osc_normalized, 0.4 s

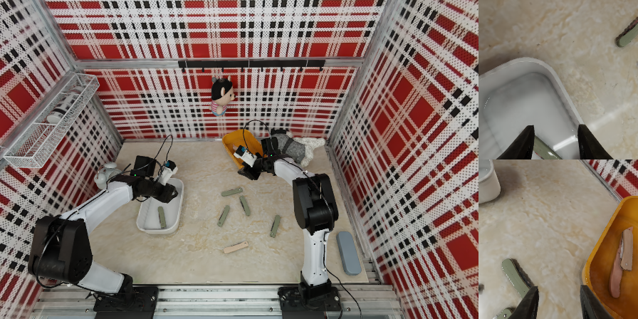R 480 -88 114, 36 67 -64, 90 -42 7, 42. L 357 206 119, 41 -29 -87, -48 -87 7, 42. Camera -120 -73 902, 64 0 -77, 0 -100 0

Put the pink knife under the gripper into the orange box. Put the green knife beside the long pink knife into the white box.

[-0.327, -0.016, 0.004, -0.039, 0.040, 0.242, 0.08, 0.065, -0.241, -0.030, 0.045, 0.024, -0.212, 0.08]
